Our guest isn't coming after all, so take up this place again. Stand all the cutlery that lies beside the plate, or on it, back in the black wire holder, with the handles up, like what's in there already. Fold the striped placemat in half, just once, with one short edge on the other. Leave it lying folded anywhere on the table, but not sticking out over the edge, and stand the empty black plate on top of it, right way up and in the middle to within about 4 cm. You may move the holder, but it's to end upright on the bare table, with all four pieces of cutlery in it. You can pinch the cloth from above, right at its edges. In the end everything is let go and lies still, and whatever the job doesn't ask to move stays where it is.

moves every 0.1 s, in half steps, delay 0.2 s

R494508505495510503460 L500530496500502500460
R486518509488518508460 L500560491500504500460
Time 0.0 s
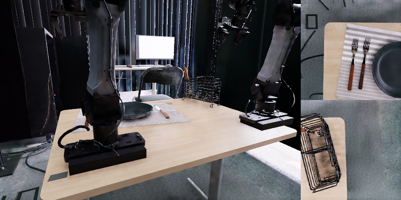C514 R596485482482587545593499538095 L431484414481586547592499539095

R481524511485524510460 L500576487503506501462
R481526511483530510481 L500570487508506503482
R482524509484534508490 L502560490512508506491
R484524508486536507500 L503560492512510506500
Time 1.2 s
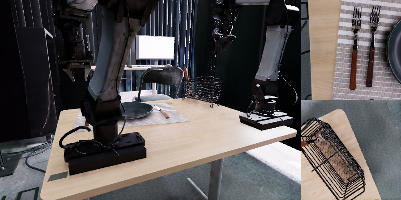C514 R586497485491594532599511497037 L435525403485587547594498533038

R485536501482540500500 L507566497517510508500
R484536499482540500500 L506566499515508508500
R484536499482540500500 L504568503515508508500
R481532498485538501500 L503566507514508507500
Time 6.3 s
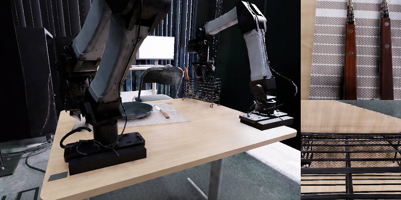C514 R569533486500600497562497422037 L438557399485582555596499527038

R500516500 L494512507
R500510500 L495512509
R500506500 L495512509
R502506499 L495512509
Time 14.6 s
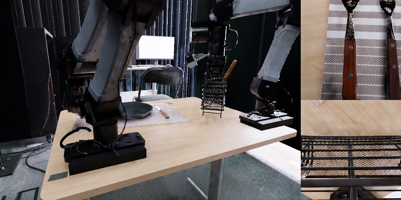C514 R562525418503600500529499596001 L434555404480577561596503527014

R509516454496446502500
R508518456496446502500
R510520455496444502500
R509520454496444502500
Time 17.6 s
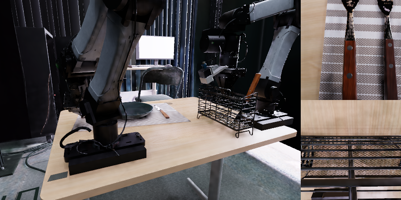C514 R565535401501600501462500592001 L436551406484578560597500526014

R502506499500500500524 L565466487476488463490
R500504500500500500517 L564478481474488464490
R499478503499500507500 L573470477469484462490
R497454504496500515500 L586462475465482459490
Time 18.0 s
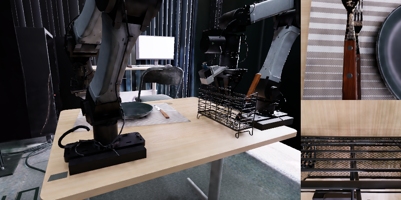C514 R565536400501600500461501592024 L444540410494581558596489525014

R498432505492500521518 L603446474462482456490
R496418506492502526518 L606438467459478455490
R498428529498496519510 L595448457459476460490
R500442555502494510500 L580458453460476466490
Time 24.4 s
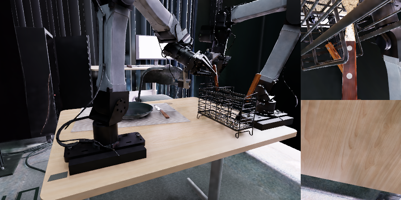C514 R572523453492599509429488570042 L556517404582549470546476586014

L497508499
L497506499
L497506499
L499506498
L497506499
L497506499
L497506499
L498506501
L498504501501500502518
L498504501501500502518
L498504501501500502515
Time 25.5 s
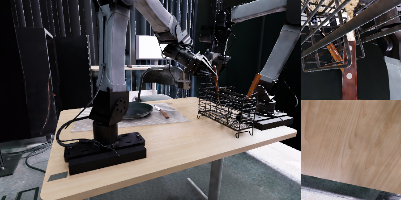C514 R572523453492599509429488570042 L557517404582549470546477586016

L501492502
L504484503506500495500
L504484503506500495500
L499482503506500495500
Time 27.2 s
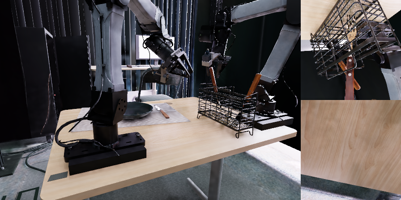C514 R571523453492599509429488570042 L534517412573566481550468581042

R472508498501488497500 L420520500528512527500
R447514496502474495500 L416526496527514529500
R441516497504472494500 L422526495522512527500
R434518491508468494500 L417528493523514529500
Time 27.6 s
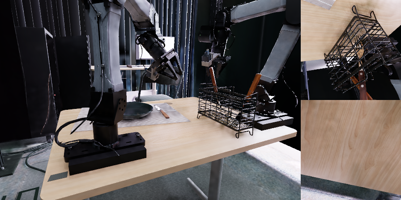C514 R569524453492599507427490567042 L523520413564576489557463573042

R431518486511464495500 L413528490523516531500
R436516486511466495500 L420524489522514527500
R434522482510466493500 L419522488522516527500
R433524481512466492500 L419524488523516529500
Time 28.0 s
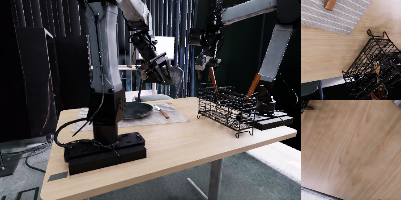C514 R558528449494600506416491553042 L511525413552585494566464566042

R433524476513466494500 L422524488520516528500
R433526474513466494500 L420526489521516530500
R431528475513466494500 L419526492523516529500
R432528477513466494500 L421526491523514529500
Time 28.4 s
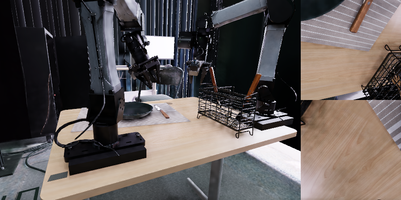C514 R548532444496600508408494539042 L500529411541591500574466558042

R430532473513464494500 L420524496527514529500
R431532471513462494500 L419524501530514530500
R436528473514464496500 L425522505529514528500
R434528469514460496500 L421524506532514529500
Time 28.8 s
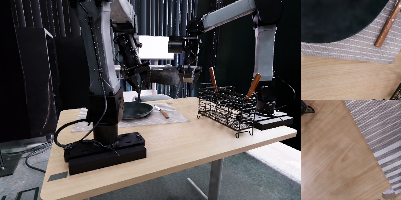C514 R537537439498599511403496522042 L489533408530595507581471551042

R435528465513458494500 L418526508532514531500
R444522471511462495500 L427520510531510527500
R448526465513462494500 L426518513533512528500
R450528460513458494500 L422516517536512529500
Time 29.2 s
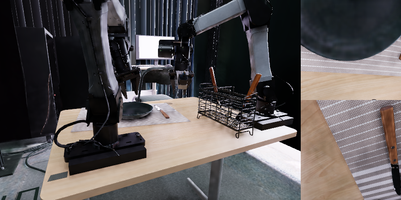C514 R526542432497599513400497503042 L477538406518597517586476544042

R456524463513462494500 L430514516533510527500
R461542463511464495500 L433510516533512527500
R468556469511468495500 L433506518533514528500
R468562471511470495500 L432506515533512527500
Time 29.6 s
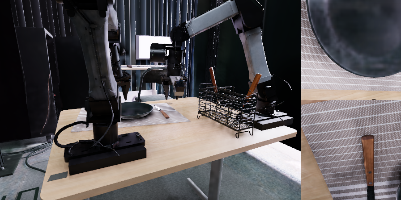C514 R519546426497599515401499486042 L468542406509595529590480538042

R479548479509476496500 L426506513532514531500
R489526492508484498500 L427506515533514533500
R496510502506490499500 L434504516531514532500
R502506504508494498500 L449506518526514527500
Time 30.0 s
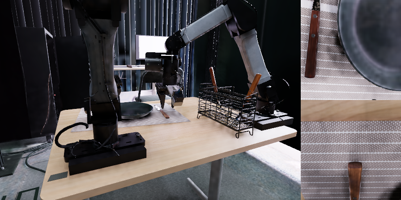C514 R515553422496599516403500476042 L457546404499591541593486534042

R506506504507494497500 L458506520523514525500
R508506503507494497500 L467506520520512519500
R507508501505496496500 L474504519518510516500
R508508498503496496500 L476498520518508514500
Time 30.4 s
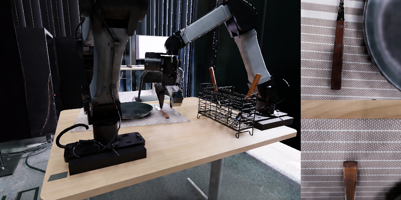C514 R514553422495598518403500475042 L451550403491588547595494529041

R508506498 L480496518518506514500
R506506499 L480496518517506512500
L481498516514506511500
L481496516514504511500
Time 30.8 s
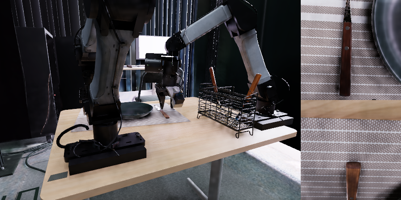C514 R515554422496598519404501473042 L449552403488585551596497526041

L485494516512504507500
L490490516512502506500
L491486518511502504500
L492488517509502505500
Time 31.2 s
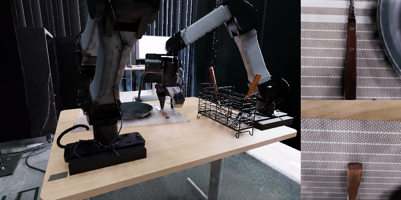C514 R515554422496598519404501473042 L447553403487584552597499525041

L493488514509502505500
L493488514508502503500
L494492512506502504500
L496494506
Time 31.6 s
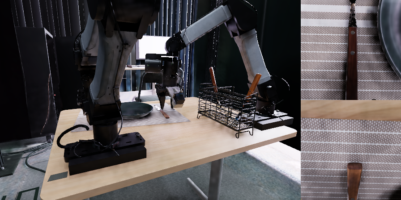C514 R515554422496598519404501473042 L447552404486583554597500525041

L497496504
hold
hold
hold
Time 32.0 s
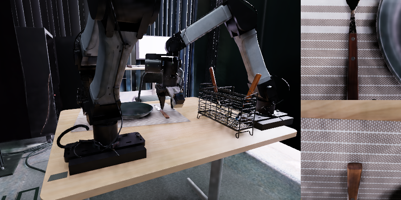C514 R515554422496598519404501473042 L446552405486582556597501524041

L502504504
L502508508
L502510508
R500506500 L502514508
R497510499 L502518508499500498500
R497512499500502500500 L502514508
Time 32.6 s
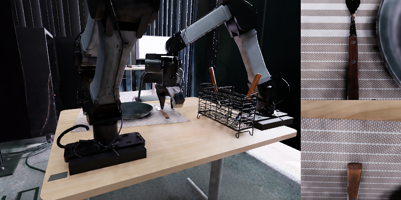C514 R515554422496598519404501473042 L446552406485581557597501523041

R497516499 L501514506
R497516499 L501514506
R497514499 L500512504
R497516499500504500500 L502514504
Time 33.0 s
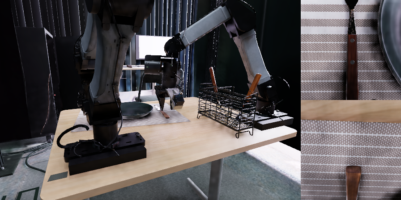C514 R515556422496598519404502473042 L446555407486582556597500523041

R499518498 L502516504
R499516498 L502514504
R499516498 L502516504
R499516498 L502514504
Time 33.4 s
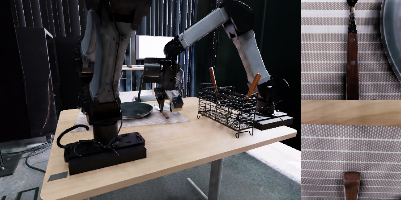C514 R514558422497598519404502474042 L446558407486582556597500523041

R499514498 L502514504
R502516499 L504516503
R499516498 L502516504
R499518498 L502518504
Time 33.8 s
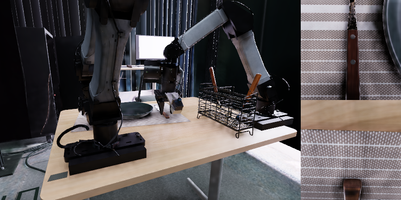C514 R514560422497598519404502474042 L446560407486582556597500523041

R499514498 L502512504
R499516498 L502506504
R499516498 L502500504
R502518499
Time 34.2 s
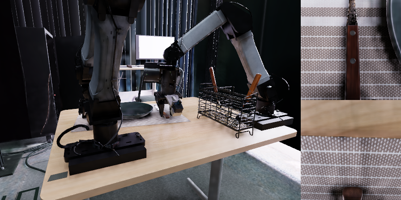C514 R514562422497598519404502474042 L446562407486582556597500523041

R502520499 L503504501
R502520499 L503504501
R502524499 L502504499
R502530499
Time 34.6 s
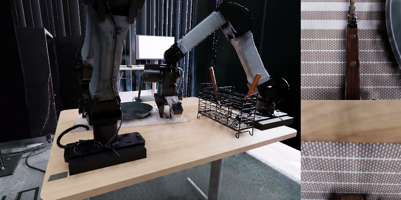C514 R514564422497598519404502474042 L446562407486581557597500523041

R500500500 L500500500
R500500500500500500500
R498498501
hold
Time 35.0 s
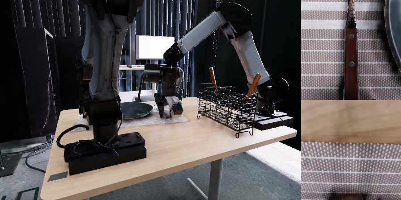C514 R514564422497598519404502474042 L446562408487581557597500523041

R497498499501500502490 L497498499500500500490
R497496499501500502490 L498496501500500500490
R500496500500500500462 L498496501500500500463
R503498501499500498467 L500496500500500500468
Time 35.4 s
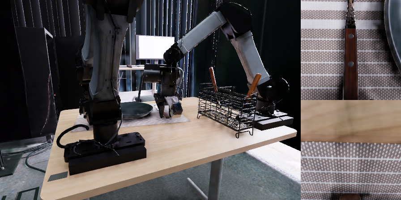C514 R514563422495598519404501474033 L446562408487581556597500524032

R504498500499500498485 L498496501500500500486
R504498500499500498486 L498496501500500500486
R504498500499500498486 L498496501500500500486
R504486500 L500486500
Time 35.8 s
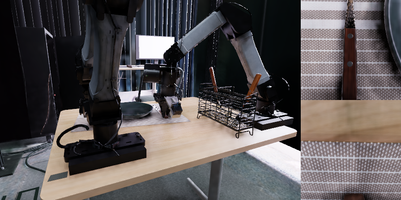C514 R513563422495598520404501474016 L446562408487581556597500524015

R503476501 L500476500
R503454501 L499454503
R498430501 L497438504
R491436500 L499452503
R491446500501500506490 L503476496
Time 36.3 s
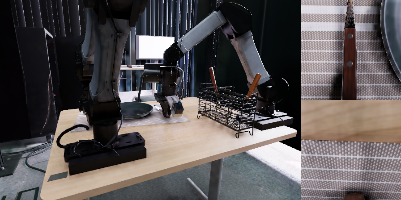C514 R515562422499598520404504473016 L446556408486581557597500524015

R494460501501500506490 L506502490495502498490
R494468501501502506490 L506504493
R489468501500502509490
R487468500501500511490 L499496503
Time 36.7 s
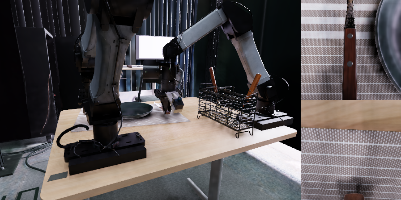C514 R516559422501598519404506473016 L446553407487582556597500524015

R487470500501500511490 L497496504
R489478501500500509490 L497496504
R494490501 L497496504
L498496505
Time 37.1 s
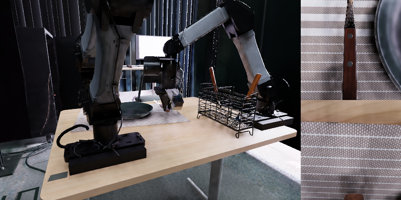C514 R514555422496598520404502473016 L447553407487582556597500523015

R500504500 L497496504
R500504500 L499496503
R500504500 L499496503
L499496503
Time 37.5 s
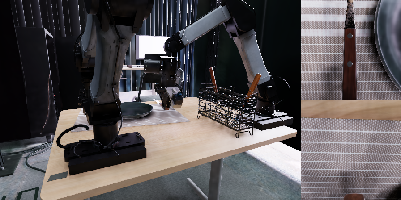C514 R514554422496598520404501473016 L446553407487582556597500523015

R500504500 L499498503
hold
R503504501
R503504501
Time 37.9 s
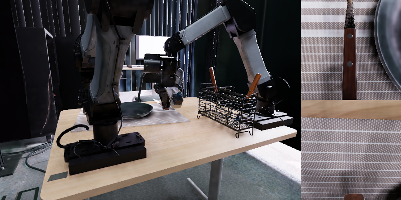C514 R514554422495598520404501473016 L446553407487582556597500523015

R503504501
R504504500
R504504500
R503504501
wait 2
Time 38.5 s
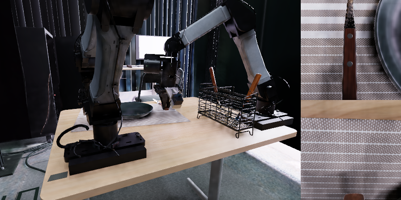C514 R514555422495598520404501473016 L446553408486581557597500523015

hold
R510456493490510502490
R518412487481518507490
R530378479472526511490
R534358477465534519490
R544368472459538517490
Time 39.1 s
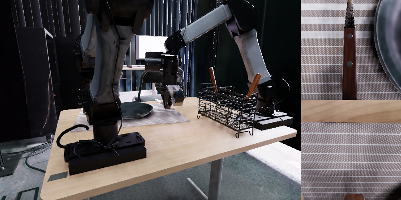C514 R516547421495599514402498478016 L446553408487581557597500523015

R553386466457538512490
R553396457456538510490
R553394453454538511490
R551386449453538513490
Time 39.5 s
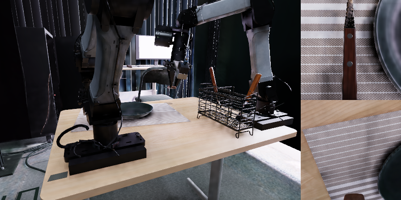C514 R522528418486599499401486497016 L446553408487581557597500523015

R550380447451538514490
R549376446451538514490
R550376441451538512490
R548378442451538512490
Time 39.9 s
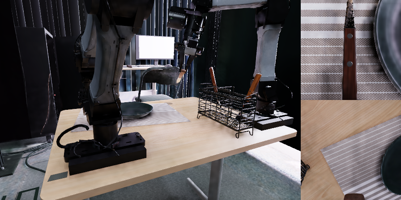C514 R530511412476596483404479518016 L446553408487581557597500523015

R547380440449538513490
R546390443448538511490
R542396445448536511490
R537408447448536511490
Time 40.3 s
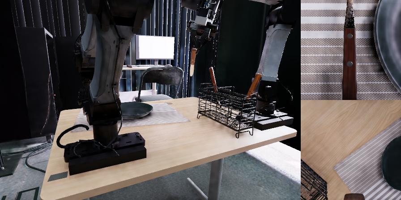C514 R538494404465588469411478539016 L446553408487581557597500523015

R533414449446534512490
R532424451444532513490
R530432455444530513490
R528444456443528511490
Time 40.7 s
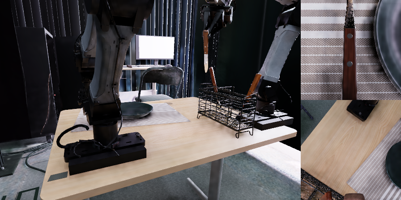C514 R545481399453578459421483559016 L446553408487581557597500523015

R522448458442526512490
R522460458439524511490
R521468461439520511490
R511500468451514512490
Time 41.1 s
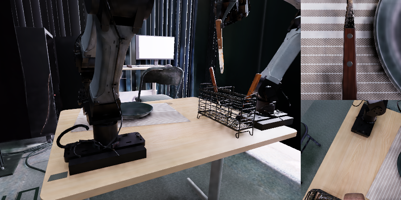C514 R553477393444565449431497572016 L446553408487581557597500523015

R499526479461510512490
R489524485475506512490
R480526492484502512490
R475532494490500516490
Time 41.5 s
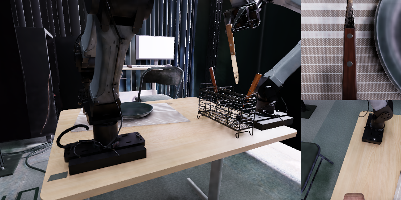C514 R558485390440555443437511577016 L446553408487581557597500523015

R480524494492498515490
R486530498493498514490
R488532499495498518490
R492540502496498515490
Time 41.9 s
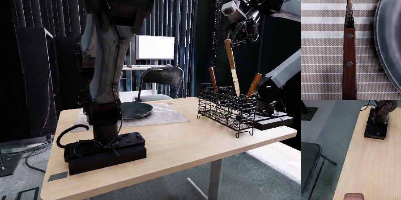C514 R557494389439554442438514577016 L446553408487581557597500523015

R494542501496498515490
R491532500497496517490
R493526499497496517490
R491518500499494516490
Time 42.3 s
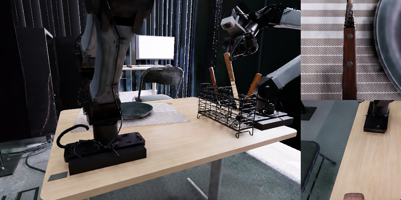C514 R559506390439553442439515578016 L446553408487581557597500523015

R488504499500494518490
R490500498499494516490
R491496495499494516490
R492496497499496516490
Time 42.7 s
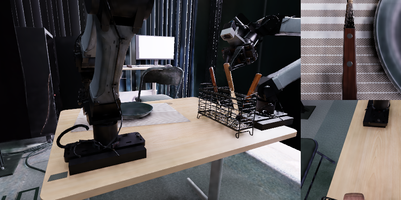C514 R559512390438553442439514578016 L446553408487581557597500523015

R490496498498496514490
R490496498498496514490
R490496498500496513490
R492496497500496513490
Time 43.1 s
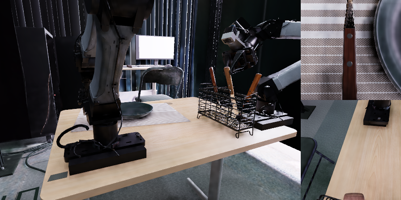C514 R560514391438552442439514578016 L446553408487581557597500523015

R490490498499496512490
R490490498498496510490
R488490499498496510490
R490490498498496510490
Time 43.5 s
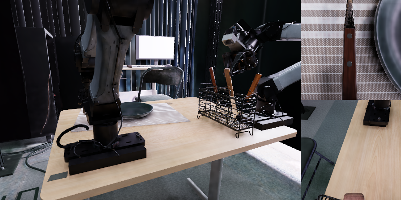C514 R560515391437551441438513578016 L446553408487581557597500523015

R490490498500496509490
R489492496500496509490
R490492498500496509490
R491492500501498506490
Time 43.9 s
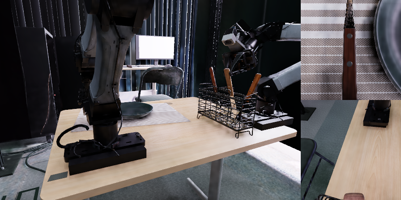C514 R560515390437550441438513577016 L446553408487581557597500523015

R493492499
R496494500
R498494501
R498496501
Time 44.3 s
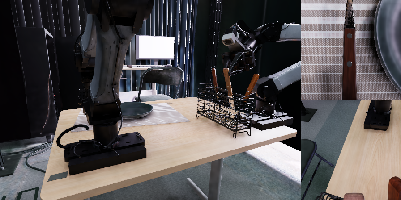C514 R559514390437549440437512577016 L446553408487581557597500523015

R498496501
hold
hold
hold
